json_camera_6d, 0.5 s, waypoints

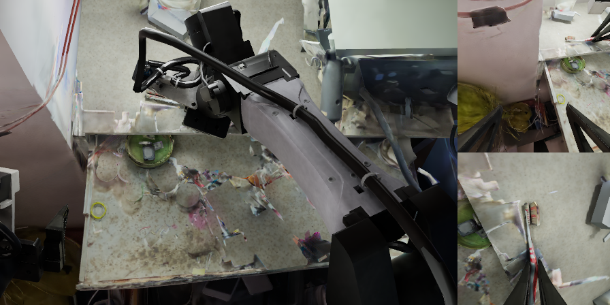R -46 -76 726, -32 -1 95, 29 -95 8, 10. L -268 75 615, 7 -55 83, 98 17 3, 91. Camera 718, 9 -34 -93
{"right": {"position": [-0.046, -0.076, 0.726], "rotation": [-0.904, -0.299, -0.305, 0.288, -0.954, 0.083], "gripper": 0.010}, "left": {"position": [-0.268, 0.075, 0.615], "rotation": [0.157, -0.819, -0.552, 0.985, 0.170, 0.028], "gripper": 0.091}}

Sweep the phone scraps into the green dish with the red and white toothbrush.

{"right": {"position": [-0.051, -0.033, 0.706], "rotation": [-0.904, -0.315, -0.290, 0.306, -0.949, 0.076], "gripper": 0.000}, "left": {"position": [-0.268, 0.075, 0.615], "rotation": [0.158, -0.818, -0.553, 0.985, 0.171, 0.028], "gripper": 0.092}}
